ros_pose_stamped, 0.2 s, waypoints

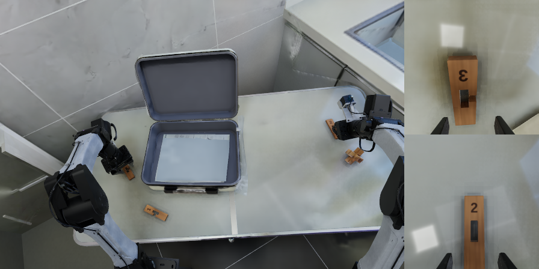R 526 -370 50, 53 14 -84, 25 -97 0, 45. L 342 448 54, -1 -3 -100, 65 -76 1, 45. Camera 18 -3 874, 50 17 -85, 9 -99 -14
right_pose: {position: {x: 0.5259, y: -0.3703, z: 0.0500}, orientation: {x: -0.951, y: -0.121, z: -0.281, w: 0.036}}
right_gripper: {position: 0.0446}
left_pose: {position: {x: 0.3418, y: 0.4485, z: 0.0538}, orientation: {x: 0.938, y: 0.345, z: -0.011, w: 0.011}}
left_gripper: {position: 0.0450}

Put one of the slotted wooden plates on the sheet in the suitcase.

right_gripper: {position: 0.0447}
left_pose: {position: {x: 0.3436, y: 0.4544, z: 0.0499}, orientation: {x: 0.937, y: 0.349, z: -0.001, w: 0.002}}
left_gripper: {position: 0.0459}
